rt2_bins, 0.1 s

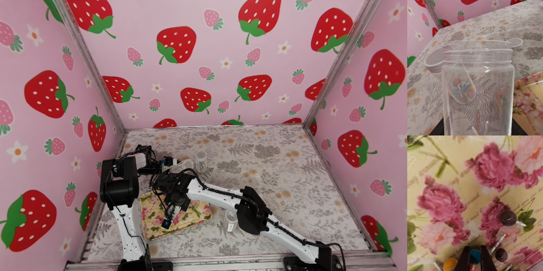R 249 210 22, 12 22 -97, 36 90 25, 13. L 397 186 91, 12 -95 -28, -96 -3 -29, 54. Camera -104 77 866, 68 0 -74, -3 -100 -2

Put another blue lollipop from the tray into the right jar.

0 128 125 138 130 127 128 245 128 128 128 128 128 128 218
